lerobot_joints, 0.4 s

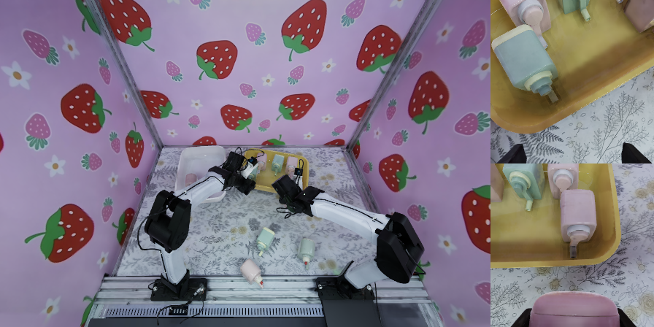R joints 42 88 62 -37 36 48, 329 -145 150, 66 -19 -72, -27 -96 1, 56. L joints -30 106 79 -27 8 13, 405 52 127, 42 -42 -80, -70 -71 0, 71. Camera -115 57 889, 64 0 -77, 0 -100 -1
{"right_j1.pos": 41.7, "right_j2.pos": 88.1, "right_j3.pos": 62.1, "right_j4.pos": -37.3, "right_j5.pos": 36.2, "right_j6.pos": 48.4, "right_grip.pos": 62, "left_j1.pos": -29.7, "left_j2.pos": 106.0, "left_j3.pos": 78.6, "left_j4.pos": -26.7, "left_j5.pos": 8.4, "left_j6.pos": 12.9, "left_grip.pos": 80}

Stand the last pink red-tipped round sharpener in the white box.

{"right_j1.pos": 38.8, "right_j2.pos": 101.7, "right_j3.pos": 81.8, "right_j4.pos": -41.1, "right_j5.pos": 34.2, "right_j6.pos": 43.5, "right_grip.pos": 49, "left_j1.pos": -28.1, "left_j2.pos": 98.3, "left_j3.pos": 69.7, "left_j4.pos": -28.4, "left_j5.pos": 19.5, "left_j6.pos": 27.6, "left_grip.pos": 81}
